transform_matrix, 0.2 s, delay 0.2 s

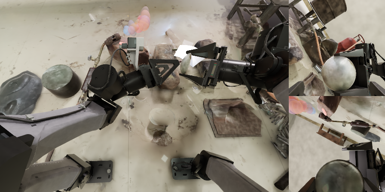R 291 -139 254, 47 82 -33, -83 29 -47, 64. L 289 -85 250, 37 -92 14, -52 -7 85, 91. Camera 54 1 555, 41 -3 -91, -3 -100 2
right matrix: 0.286 -0.834 0.472 0.291 -0.492 0.295 0.819 -0.139 -0.822 -0.466 -0.326 0.254; gripper: 0.064
left matrix: 0.774 -0.516 0.367 0.289 0.388 -0.072 -0.919 -0.085 0.501 0.853 0.144 0.250; gripper: 0.091

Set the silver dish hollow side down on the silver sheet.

right matrix: 0.343 -0.804 0.486 0.294 -0.476 0.298 0.828 -0.139 -0.810 -0.515 -0.280 0.275; gripper: 0.053
left matrix: 0.770 -0.534 0.348 0.289 0.380 -0.053 -0.924 -0.091 0.512 0.844 0.162 0.261; gripper: 0.092
